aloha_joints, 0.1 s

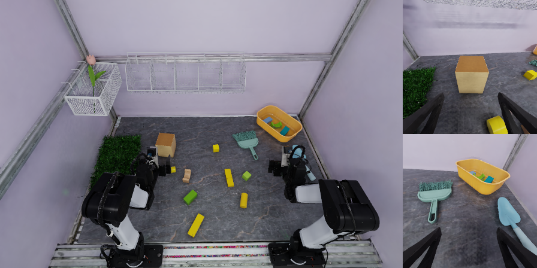R joints -2 90 21 45 2 -3, 383 -327 69, 90 -8 -42, -6 -100 7, 92. L joints -8 97 18 67 -1 0, 391 250 98, 97 -12 -22, -12 -99 1, 90. Camera -126 59 878, 64 -1 -77, -1 -100 0
[-0.134, 1.700, 0.314, 1.169, -0.011, -0.004, 0.98, -0.038, 1.579, 0.366, 0.778, 0.031, -0.055, 1.00]

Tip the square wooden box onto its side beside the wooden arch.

[-0.123, 1.841, 0.277, 1.387, 0.008, 0.022, 1.00, -0.038, 1.579, 0.366, 0.778, 0.031, -0.055, 1.00]
